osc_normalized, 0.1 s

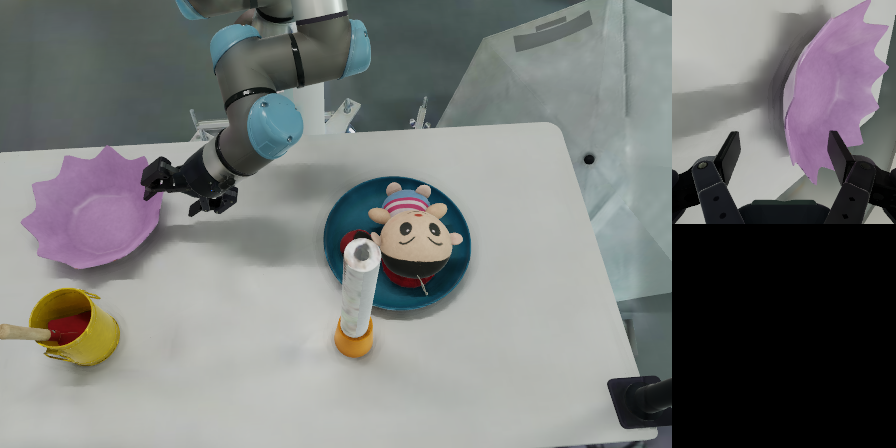R 491 30 75, 27 -61 -74, 29 -68 67, 80. Camera 792 470 887, -42 -18 -89, -41 91 1

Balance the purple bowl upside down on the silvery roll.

[0.000, 0.002, 0.000, 0.004, 0.001, 0.001, -0.83]
